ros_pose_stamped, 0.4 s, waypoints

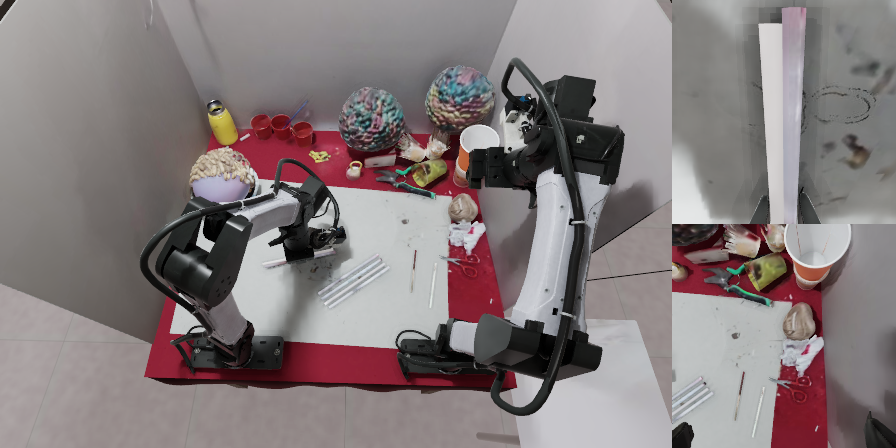R 270 -274 319, 48 0 -88, 1 -100 0, 92. L 230 110 16, -5 2 -100, -97 -25 5, 14. Camera -129 0 877, 47 2 -89, 2 -100 -1
right_pose: {position: {x: 0.2704, y: -0.2743, z: 0.3195}, orientation: {x: 0.969, y: 0.003, z: 0.247, w: 0.000}}
right_gripper: {position: 0.0918}
left_pose: {position: {x: 0.2297, y: 0.1097, z: 0.0165}, orientation: {x: 0.791, y: -0.611, z: -0.029, w: 0.007}}
left_gripper: {position: 0.0144}

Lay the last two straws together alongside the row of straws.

right_pose: {position: {x: 0.2704, y: -0.2743, z: 0.3195}, orientation: {x: 0.969, y: 0.003, z: 0.248, w: 0.000}}
left_pose: {position: {x: 0.2176, y: 0.0268, z: 0.0496}, orientation: {x: 0.864, y: -0.503, z: 0.000, w: -0.002}}
left_gripper: {position: 0.0104}
